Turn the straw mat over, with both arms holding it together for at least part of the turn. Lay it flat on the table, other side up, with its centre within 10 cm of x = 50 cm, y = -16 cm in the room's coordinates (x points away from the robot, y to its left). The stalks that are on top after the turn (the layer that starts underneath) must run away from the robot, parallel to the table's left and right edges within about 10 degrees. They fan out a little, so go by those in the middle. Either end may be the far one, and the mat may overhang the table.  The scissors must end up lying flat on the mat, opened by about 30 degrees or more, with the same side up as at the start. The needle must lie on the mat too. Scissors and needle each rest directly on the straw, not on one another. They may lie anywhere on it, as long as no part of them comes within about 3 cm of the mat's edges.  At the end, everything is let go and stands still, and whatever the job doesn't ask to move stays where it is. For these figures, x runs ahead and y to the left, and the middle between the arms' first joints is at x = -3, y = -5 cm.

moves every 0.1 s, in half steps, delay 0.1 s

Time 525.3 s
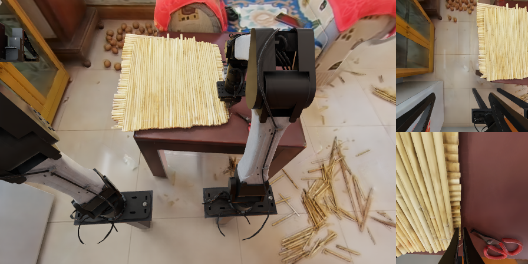C560 R530651364499600499600501507009 L397582344500588548600499502095

R496508493
R497506497
R497504497
R497504495
R497502497
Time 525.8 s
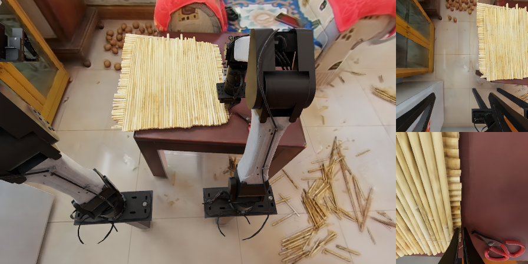C560 R530652364499600499600501508009 L397582344500588548600499502095

R497502497
R499502496
R499502496
hold
R498502499498500501491
R498500499498500501491
hold
R504500499
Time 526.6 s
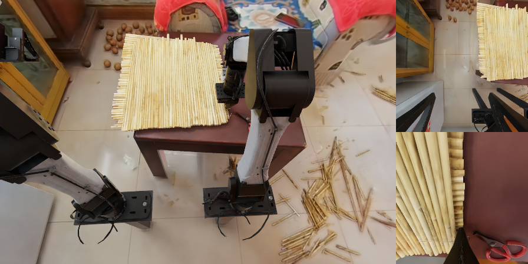C560 R529652364499600499600501508001 L397582344500588548600499502095

R504500499
R503494512
R504490522
R503488541
R501488558
R511476572506500500500
